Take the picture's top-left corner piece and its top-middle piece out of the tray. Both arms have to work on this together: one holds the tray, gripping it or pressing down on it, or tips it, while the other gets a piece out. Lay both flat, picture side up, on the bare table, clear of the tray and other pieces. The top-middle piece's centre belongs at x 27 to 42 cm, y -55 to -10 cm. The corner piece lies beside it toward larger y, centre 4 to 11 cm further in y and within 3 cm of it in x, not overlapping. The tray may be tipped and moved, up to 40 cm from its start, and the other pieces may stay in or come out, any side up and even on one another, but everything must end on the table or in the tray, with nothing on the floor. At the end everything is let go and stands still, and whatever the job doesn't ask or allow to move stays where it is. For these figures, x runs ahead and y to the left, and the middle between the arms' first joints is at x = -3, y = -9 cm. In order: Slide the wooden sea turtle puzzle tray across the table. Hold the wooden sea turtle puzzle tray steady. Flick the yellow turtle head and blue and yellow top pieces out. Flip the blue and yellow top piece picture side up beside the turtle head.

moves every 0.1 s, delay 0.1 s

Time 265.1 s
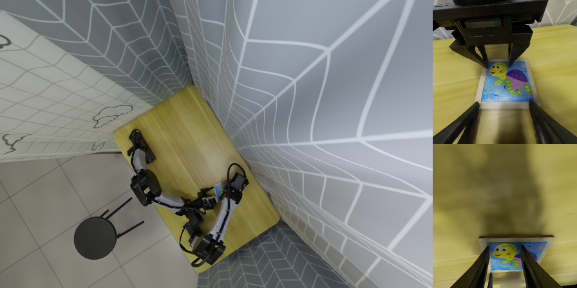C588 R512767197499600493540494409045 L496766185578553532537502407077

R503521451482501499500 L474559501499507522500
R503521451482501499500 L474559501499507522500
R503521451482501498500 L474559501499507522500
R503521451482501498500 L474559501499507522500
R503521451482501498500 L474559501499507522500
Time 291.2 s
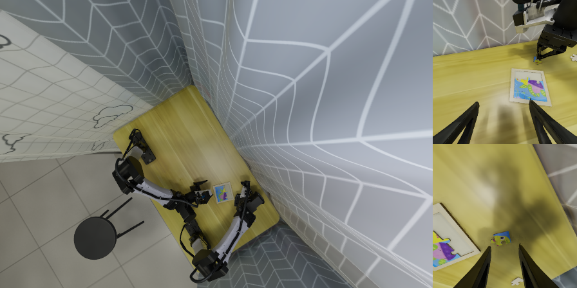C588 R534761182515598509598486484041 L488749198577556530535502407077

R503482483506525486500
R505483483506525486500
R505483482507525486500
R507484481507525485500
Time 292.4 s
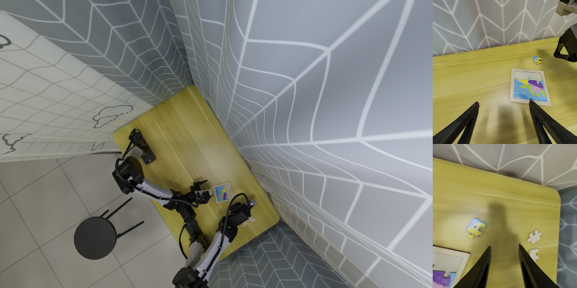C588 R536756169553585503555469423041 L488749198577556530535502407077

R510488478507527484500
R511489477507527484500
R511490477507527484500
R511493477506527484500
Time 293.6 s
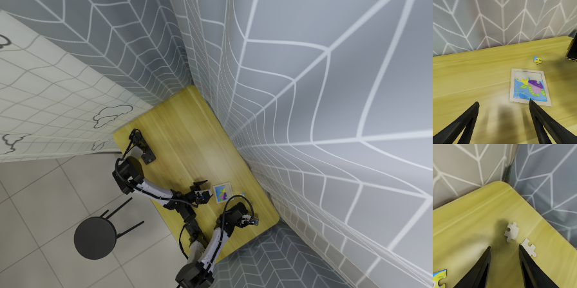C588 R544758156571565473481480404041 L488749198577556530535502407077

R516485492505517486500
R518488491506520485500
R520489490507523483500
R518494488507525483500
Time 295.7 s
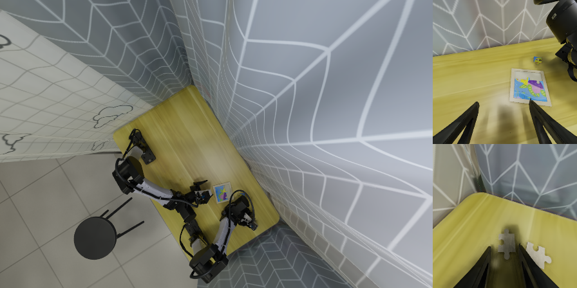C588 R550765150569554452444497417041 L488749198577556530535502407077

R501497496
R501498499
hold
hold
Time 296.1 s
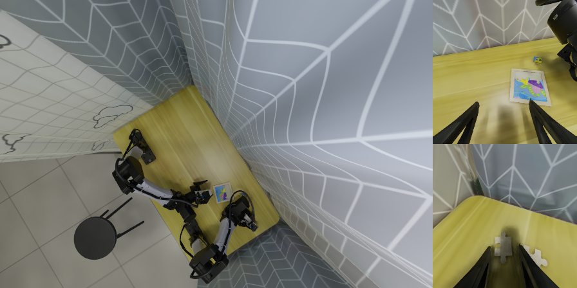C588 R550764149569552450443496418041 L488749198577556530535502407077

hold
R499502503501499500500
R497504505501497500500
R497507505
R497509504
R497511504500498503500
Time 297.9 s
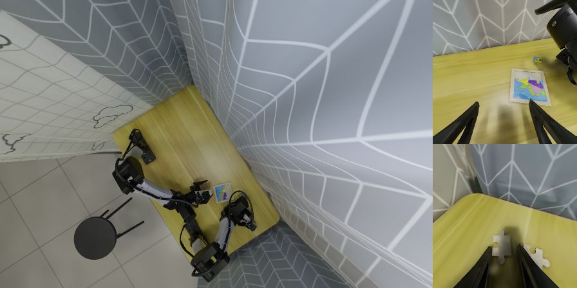C588 R549766148569552450443498418041 L488749198577556530535502407077

R494513506502497506483
R494512506502497506483
R494512506502497506492
R494512506502497506500
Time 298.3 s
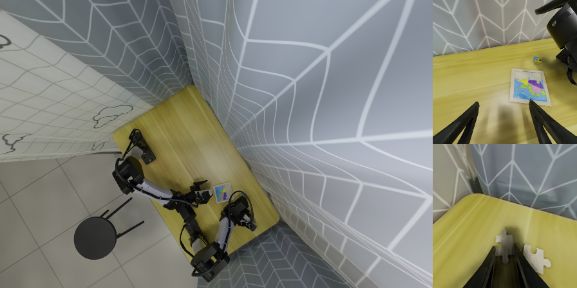C588 R549766148570552450443499418028 L488749198577556530535502407077

R494512506502497506500
R494512506502497506500
R494512506502497506506
R494512506502497506500
R494512506502497506500
R494512506502497506500
R494512506502497506500
R494512506502497506500
R502497508502499501500
R510482510502500497500
R510480510503500496500
R510480511504500495500
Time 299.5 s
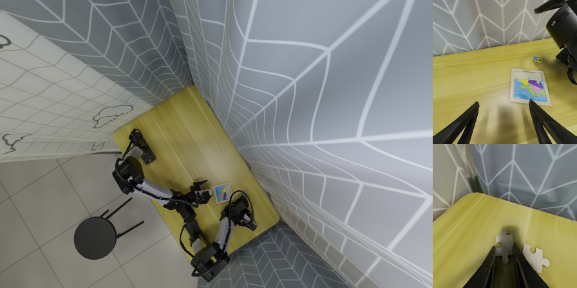C588 R549766148569553450443496418028 L488749198577556530535502407077

R508484508503500496500
R507486507503500496500
R506489505502500496500
R505491504502501496500
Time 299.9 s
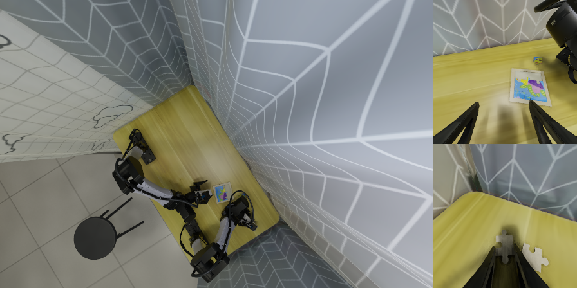C588 R549766149568553450443495418028 L488749198577556530535502407077

R503493503501501497500
R502495501501500497500
R502496501
R501496501
R501496501
R501495501
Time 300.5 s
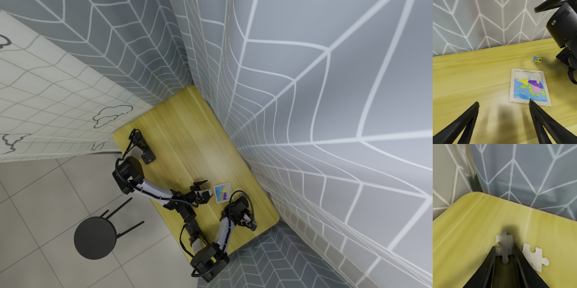C588 R549766149568553450443496418028 L488749198577556530535502407077

R501495501
R501496501
R501496501
R501496501
R501496501
R501496501
R501496501
R501496501
R501496500
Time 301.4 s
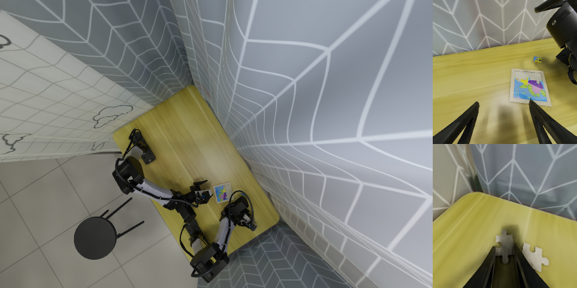C588 R549766149569553450443497418028 L488749198577556530535502407077

R501497500
R501498500
hold
hold
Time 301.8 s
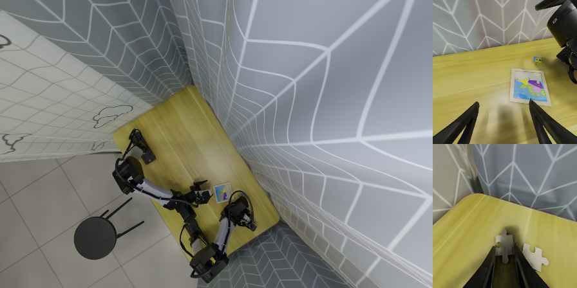C588 R549765149569552451443497418028 L488749198577556530535502407077

hold
R505489505506501505500
R510477510512501509500
R513475517519503512500
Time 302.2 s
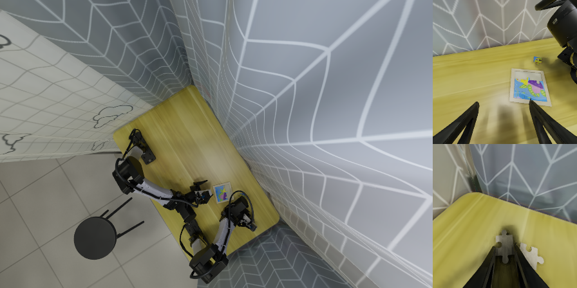C588 R548764148567555450444493418028 L488749198577556530535502407077

R513482518522505514500
R506497515519505515500
R502504514517505514500
R501506513515505513500
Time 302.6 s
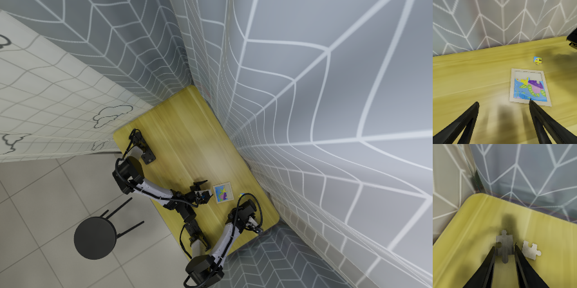C588 R550758151556570456441496419028 L488749198577556530535502407077

R501507512514505512500
R501506514516507515500
R500505517518509518500
R500503521521511519500
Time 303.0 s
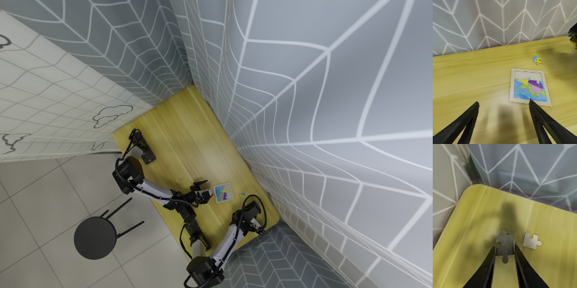C588 R549757153544581461438496422028 L488749198577556530535502407077

R499503524523512519500
R498504525524513519500
R497504526524513519500
R496504527525513519500
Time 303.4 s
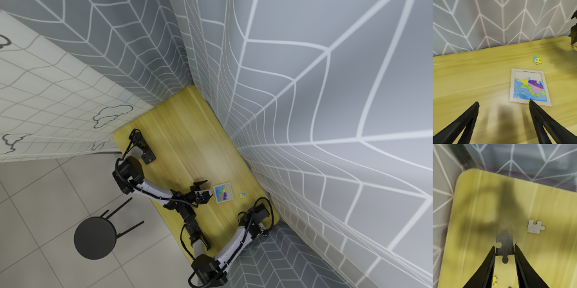C588 R549755158525593473430498428028 L488749198577556530535502407077

R496504527525513519500
R496504526526513519500
R496503526526512519500
R495502524526511519500
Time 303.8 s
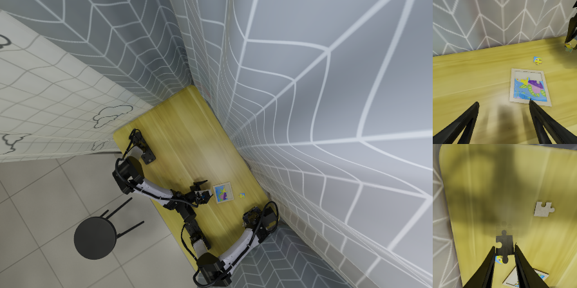C588 R548755163507599491423500437028 L488749198577556530535502407077

R496502524527511518500
R497502522527509518500
R497501521527508518500
R498500518528506517500
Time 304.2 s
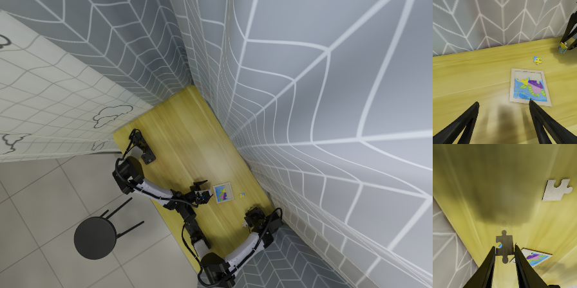C588 R547756167492599512417500444028 L488749198577556530535502407077

R499499516528504516500
R500500513529502516500
R501501513529500515500
R501502512526499513500
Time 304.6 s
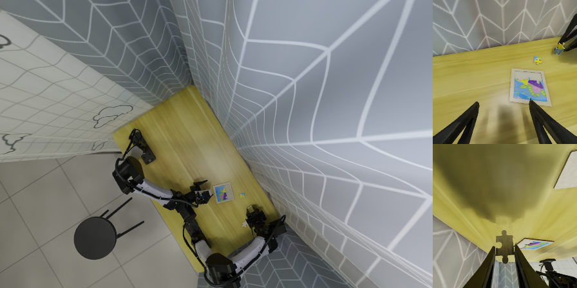C588 R546757168478592534414498449028 L488749198577556530535502407077

R500502511522499509500
R501501510519499507500
R500502508517500507500
R499505506516501508500
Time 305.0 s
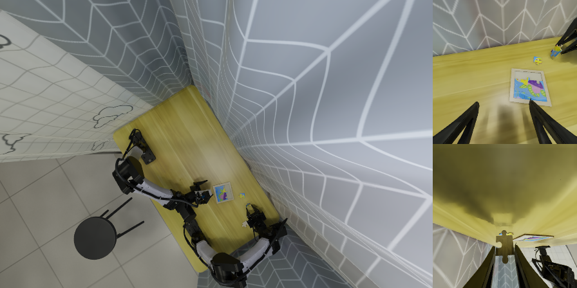C588 R545759170470583547415499448028 L488749198577556530535502407077

R500504505514501507500
R500501505511501506500
R501500504509501504500
R502499504507502503500
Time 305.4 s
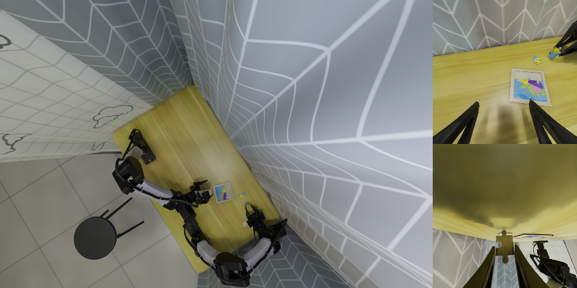C588 R544760170466578552415498447028 L488749198577556530535502407077

R503500504507502503500
R503500503506502503500
R502500503505502503500
R503498503504501501500
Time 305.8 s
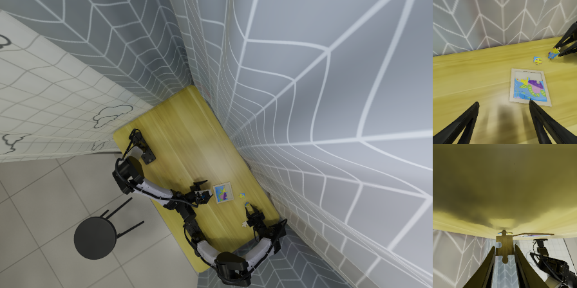C588 R544761170465576555415498448028 L488749198577556530535502407077

R503497502
R502498501
hold
hold
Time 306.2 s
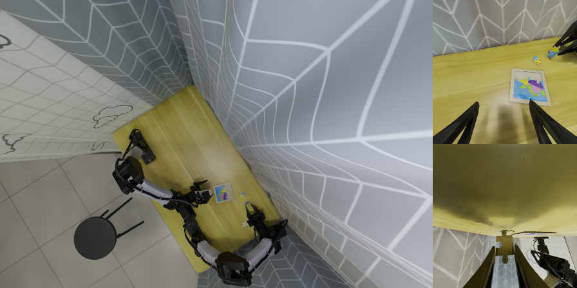C588 R545760171465574558414500448028 L488749198577556530535502407077

hold
R500502499
R500503500
R500502500499500500533
R500502500499500500533
R500501500499500500518
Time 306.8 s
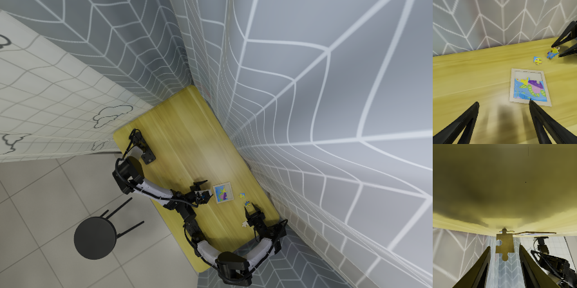C588 R544760171465573558414500448051 L488749198577556530535502407077

hold
hold
hold
hold
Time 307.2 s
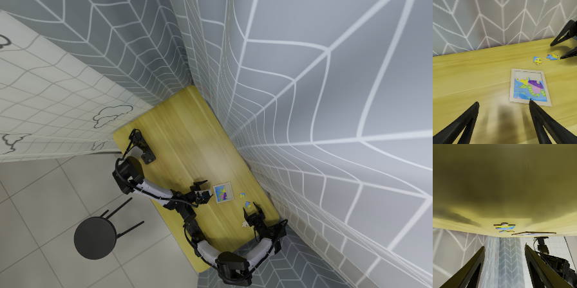C588 R544760171465573558414499448060 L488749198577556530535502407077

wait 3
R500492499497500498500
R500484499494500497500
R497479499488500493500
R494474500483500488500
R490472501479500485500
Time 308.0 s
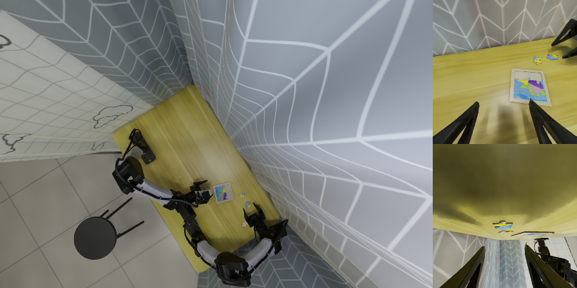C588 R544758170466578552414497448060 L488749198577556530535502407077

R487476498477501486500
R485483495475503488500
R485487492474503488500
R485486491473503487500
